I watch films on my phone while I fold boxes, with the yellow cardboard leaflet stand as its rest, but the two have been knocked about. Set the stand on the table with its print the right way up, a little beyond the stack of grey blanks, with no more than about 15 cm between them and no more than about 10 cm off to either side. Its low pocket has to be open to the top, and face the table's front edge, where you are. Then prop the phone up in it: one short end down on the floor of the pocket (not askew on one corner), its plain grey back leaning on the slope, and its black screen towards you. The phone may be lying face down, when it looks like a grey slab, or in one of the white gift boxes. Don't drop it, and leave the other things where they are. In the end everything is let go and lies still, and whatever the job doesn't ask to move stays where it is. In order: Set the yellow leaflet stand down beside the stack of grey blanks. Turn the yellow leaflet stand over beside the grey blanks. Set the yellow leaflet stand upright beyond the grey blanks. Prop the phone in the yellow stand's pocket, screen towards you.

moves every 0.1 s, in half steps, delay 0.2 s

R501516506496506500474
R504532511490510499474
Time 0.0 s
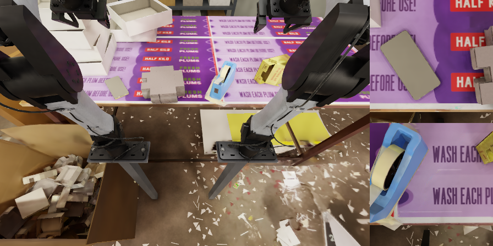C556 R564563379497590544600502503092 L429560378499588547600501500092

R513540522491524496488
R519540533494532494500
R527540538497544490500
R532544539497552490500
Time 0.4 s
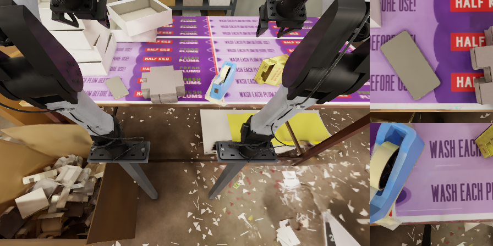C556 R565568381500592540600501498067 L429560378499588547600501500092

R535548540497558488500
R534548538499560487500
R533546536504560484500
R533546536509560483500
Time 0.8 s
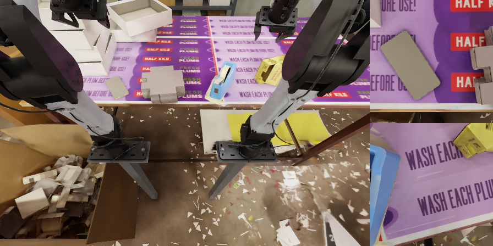C556 R568575388513592536597496476067 L429560378499588547600501500092

R531544533510560482500
R530544531512560481500
R526542529516560479500
R527540526519560477500
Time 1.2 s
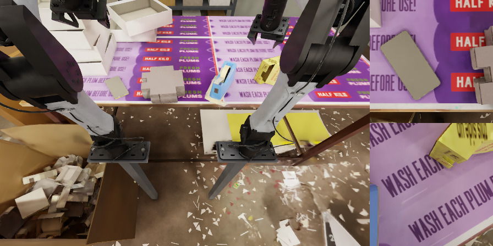C556 R572583394529590533586491450067 L429560378499588547600501500092

R524536525524558477500
R523534524525556476500
R519532521529554474500
R518532519531552475500
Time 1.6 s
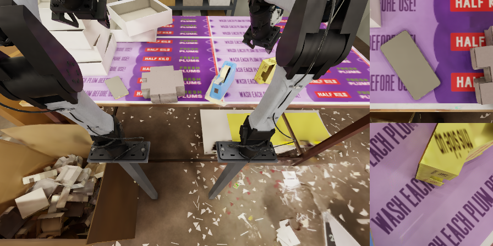C556 R574592400547583530567488427067 L429560378499588547600501500092

R519530517531546475500
R523530516531542475500
R527528510523532480500
R526524501514524485500
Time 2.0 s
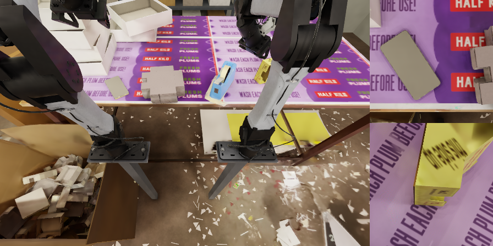C556 R576598403560575529551493414067 L429560378499588547600501500092

R524518498509516488500
R522514499507514489500
R521514500505510488500
R518512499504508491500
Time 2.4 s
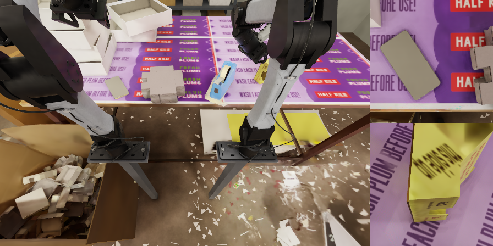C556 R578603404567569527541496409067 L429560378499588547600501500092

R518504503505506493500
R519498509506506494500
R521496513508506493500
R519496509505504493500
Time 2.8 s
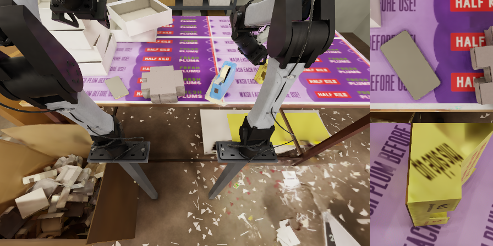C556 R579604404568568528540497408067 L429560378499588547600501500092

R517496506503504494500
R514496501500504493500
R514496501500504493500
R514496501500504493500
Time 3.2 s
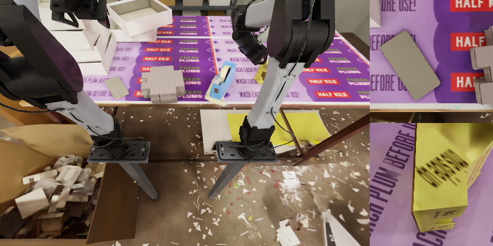C556 R579604406568568529539500408067 L429560378499588547600501500092

R514496501500504493500
R513496502501502495500
R508496502
R504498500
hold
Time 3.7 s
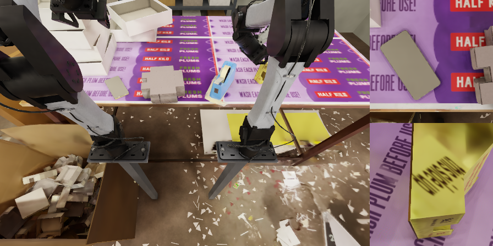C556 R581604406570566528538499407067 L429560378499588547600501500092

hold
hold
R509512499
R519524501
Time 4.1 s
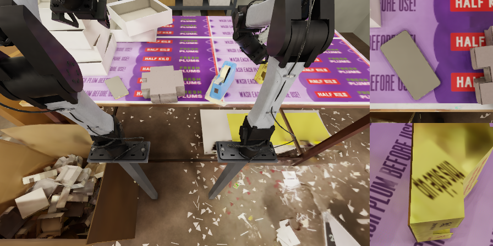C556 R581604406570565528538499407067 L429560378499588547600501500092

R532538502
R537544504
R524538502492498502500
R518536503491496505500
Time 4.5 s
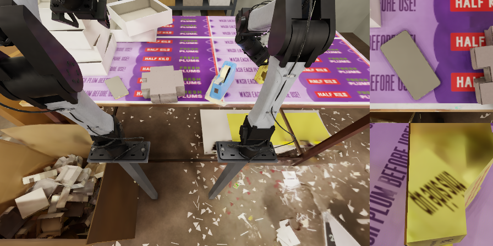C556 R587607407572563529536502407067 L429560378499588547600501500092

R514532508496496505500
R516534507496496505500
R509532504494496506500
R506526506496494505500
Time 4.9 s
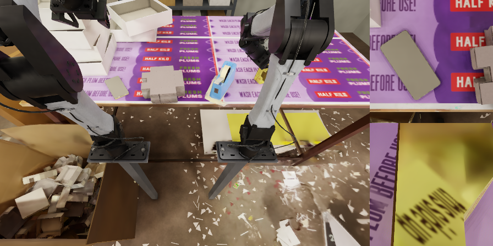C556 R592611408573563527535500406067 L429560378499588547600501500092

R504522507499494505500
R504522507497496506500
R503524505497496506500
R503522510499496505500
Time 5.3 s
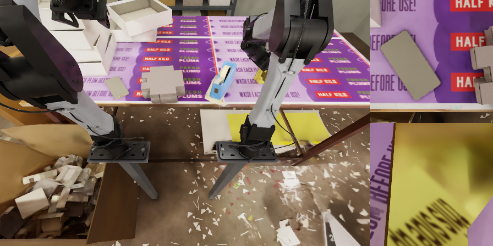C556 R594614409573563527536499407067 L429560378499588547600501500092

R502518511499496505500
R499516505497496506500
R494512506499496505500
R492506507501496506495
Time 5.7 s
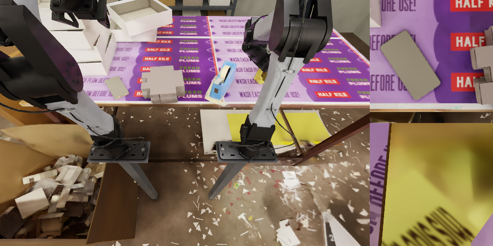C556 R595616409573563527536498407067 L429560378499588547600501500092

R492506507501496506495
R492508507501496506492
R494506506500498504492
R497504502499498503492
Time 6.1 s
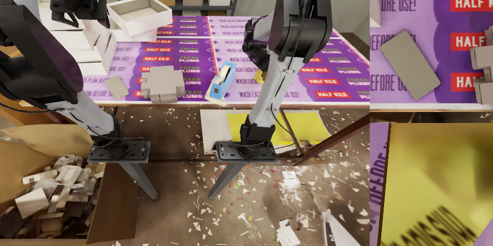C556 R595616409572564527537499407061 L429560378499588547600501500092

R498502501499500503492
R498500501501500502492
R500500500500500500492
R500498500500500500492
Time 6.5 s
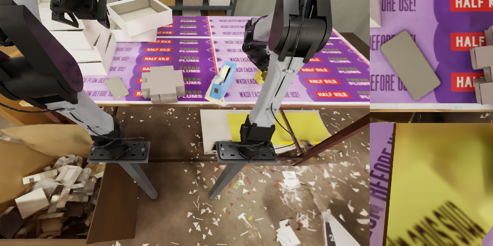C556 R595617410570565528538500407047 L429560378499588547600501500092

R500498500500500500492
R500498500500500500492
R502498499500500500495
R500498500500500500495
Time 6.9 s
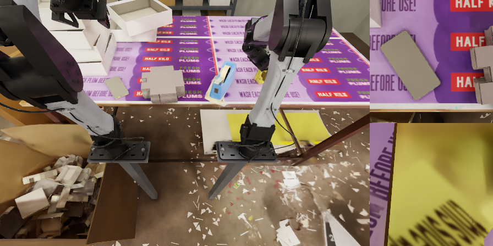C556 R595617410570565528538500407043 L429560378499588547600501500092

R500498500500500500506
hold
hold
hold
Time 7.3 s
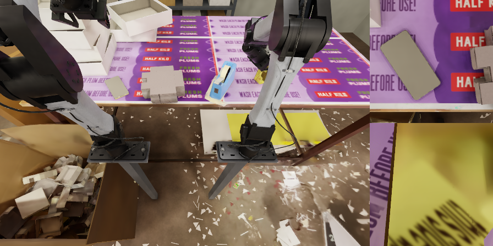C556 R595617410570565528538500407043 L429560378499588547600501500092

hold
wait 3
R503470510506500499500
R504442519512500497500
R496422521513496495500
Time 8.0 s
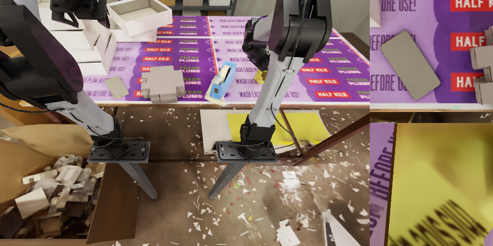C556 R595617410570566528538499407043 L429560378499588547600501500092

R488406523513492490500
R482408508508486482500
R481416495503482473500
R474418492499474463500
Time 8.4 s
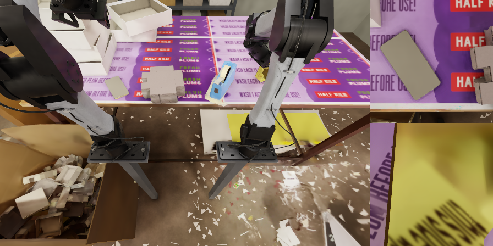C556 R594612411570566529539498408043 L429560378499588547600501500092

R473424490495472456500
R469426490492470451500
R466426490491470449500
R461426488490470448500
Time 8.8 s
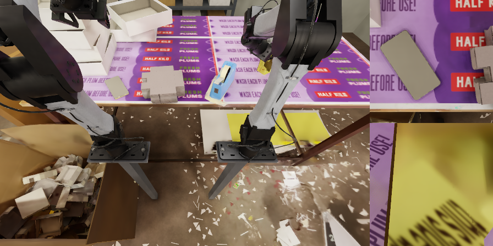C556 R590601411574553541553492415043 L429560378499588547600501500092

R460428487488470447500
R455432487488470447500
R451436487486470448500
R445442486485472446500
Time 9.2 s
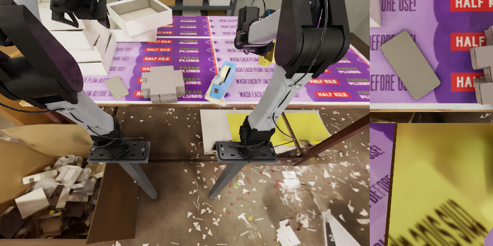C556 R583592412576535555563479426043 L429560378499588547600501500092

R441446486483472447500
R435450485483472447500
R431452485484470449500
R426456485484470449500
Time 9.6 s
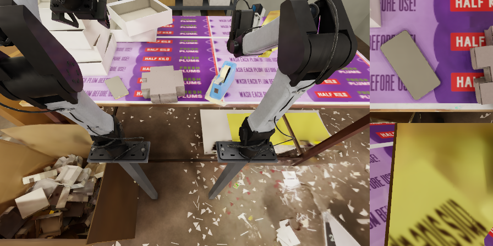C556 R573585412572519567568461438043 L429560378499588547600501500092

R424460484486470448500
R417464486487470450500
R413468486486468448500
R409470486487466450500
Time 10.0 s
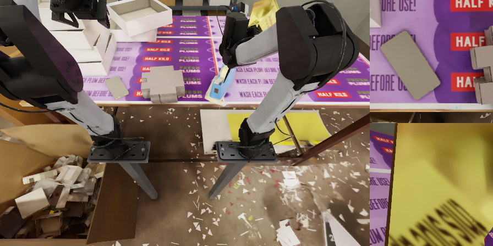C556 R562579411563505577565443450043 L429560378499588547600501500092

R407474487488466452500
R402476488491464452500
R400478487492464454500
R399486485492464454500 L511488496504504500495
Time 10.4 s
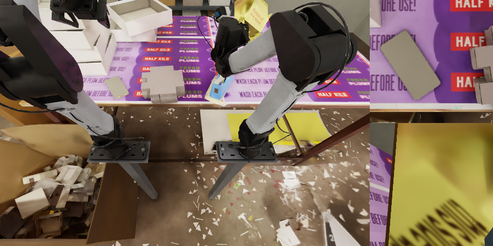C556 R550577410553497585558428462043 L429560378499588547600501500092

R398490483493464453500 L522476490508508498495
R397496482494464455500 L541468483510514497491
R394504481493464456500 L557460478512520493491
R395510478493464456500 L574458484513526490491
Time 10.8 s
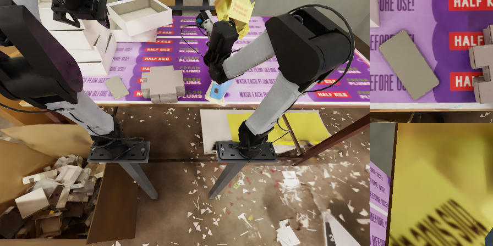C556 R534574408535490593545414474043 L431560377500589546600501497085

R396510477495464456500 L584458490511528487491
R397512475496464458500 L591466500507530484491
R398516472497466460500 L591472509505528481491
R397518467497466463500 L591482521501526481491
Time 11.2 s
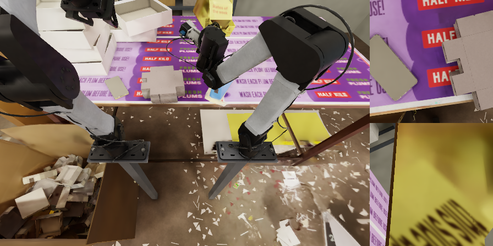C556 R519576405517489598528405485043 L442557375511588547598498482071

R401520465497466463500 L592490527496524481491
R404522463498466464500 L590492531494524482491
R404528463497466463500 L586492533494522482491
R405536461497466463500 L584496537493520483491
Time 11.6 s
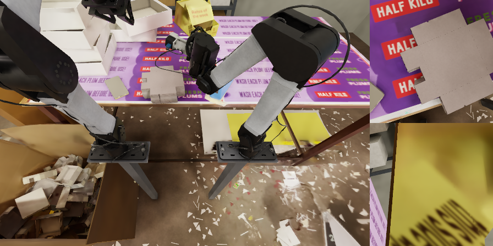C556 R505578401500490600513401490043 L456557379523588541594490468057

R407536460498466464500 L585498538493520483491
R407536457498466464500 L583504542492518486491
R411538455499468466500 L579506544492518486491
R415530455500468472500 L573508545493516488491
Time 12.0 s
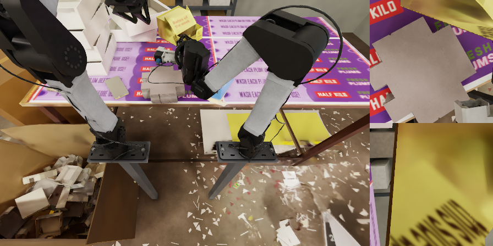C556 R494584396485495599497400494043 L466560385530589533590484459045

R423522459500472477500 L565506540496514489491
R436510466501476486500 L555502530498510489493
R453500474502482492500 L542504520498506489500
R465492484502486496500 L532504516499504491500
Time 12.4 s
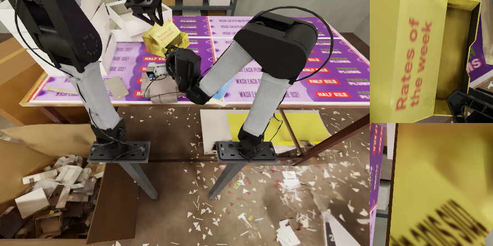C556 R483592390471503596479402496043 L477565392535591523586479453031

R470490488504490500500 L528506512499504491500
R472488488504490500500 L525510511499504494500
R473488490504490502500 L523512507497502495500
R475484489505490504500 L521518504494502494500
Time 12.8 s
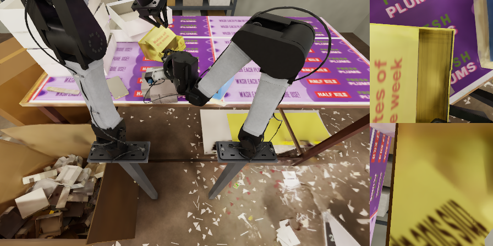C556 R481594389469505595475403497043 L479566394536590523585478452031

R475484489505492504500 L518516503494502494500
R478484490503492505500 L518514508497502495500
R478482490503492505500 L520510514501500495500
R478480490504492507500 L519508512501500495500
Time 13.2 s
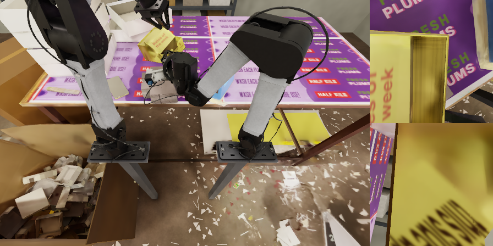C556 R481594389468505595473404496043 L481568395537591521584477451031

R478478490504492507500 L515508505
R482482492504494507500 L511506503
R490486494503496505500 L510504501
R496490498 L510502501
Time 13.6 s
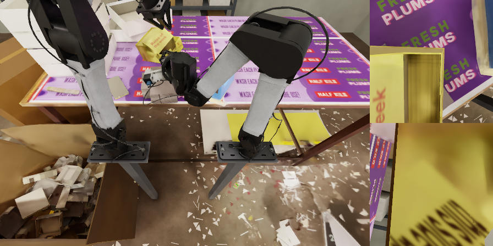C556 R479594388466505594474404495043 L482569396537590523584477451031

R499496498 L510502501
L510502501
L507502500
L504502500
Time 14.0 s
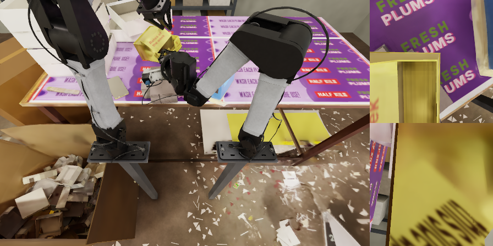C556 R478593388465504594475403494043 L482569396538590523584477451031

hold
hold
hold
hold
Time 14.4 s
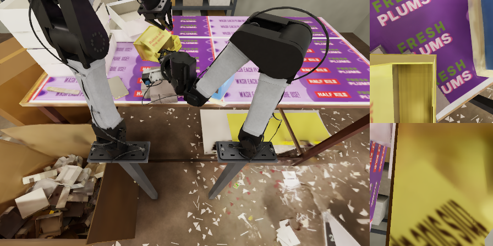C556 R478593388465503594475403494043 L483570396539590522584476451031

L506514503
L513526506499502498500
L520542507
L522542510
L518538508
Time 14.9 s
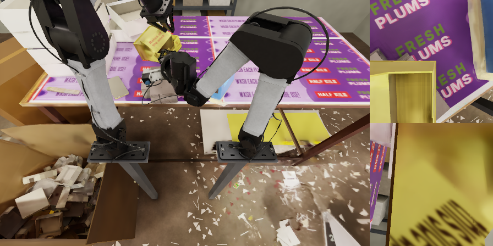C556 R478593388465503594475403494043 L485574398540589522583475450031

L513532506
L510528506
L509524504
L506522503
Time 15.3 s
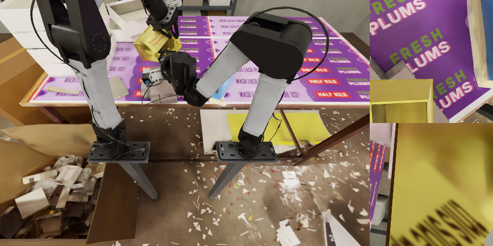C556 R478593388465503594475403494043 L488579399541589521583474450031

L505520504
L500516504
L501514506
L504514507
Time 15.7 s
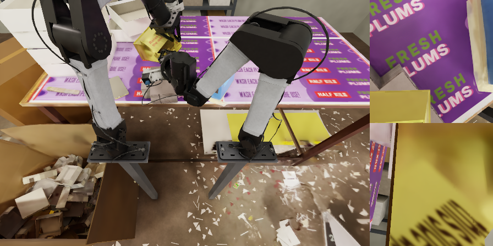C556 R478592388465503594475403494043 L490583400541589521583474450031

L504514507
L500512504
L498508504
L497504502
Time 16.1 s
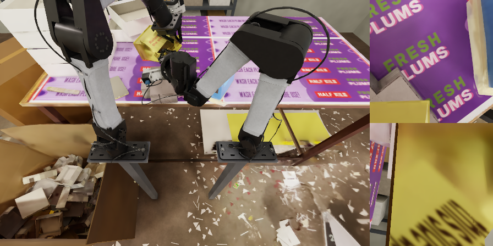C556 R478592388465503594475403494043 L491584401541589521582473450031

L497504502
L495504503
L495502503
L495502503
L495502503
L497502502
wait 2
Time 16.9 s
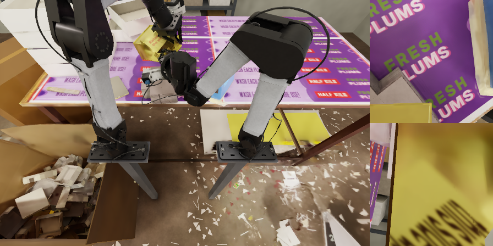C556 R478592388465503594475403494043 L491585401540589521583474450031

hold
hold
R498500501 L500500500502500499495
R498498501 L500500500502500499495
R502504496499500498529 L499498498499500498489
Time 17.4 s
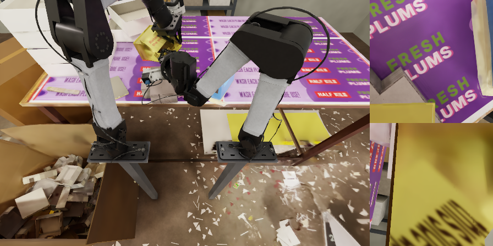C556 R478592388465503594475403494043 L491585401540589521583475450029

R507510491499500498529 L499494498502500499489
R514514480498500497515 L500494500502500499489
R521524472496500493500 L501494497501500497491
R528524461496500493500 L501496497499500498493
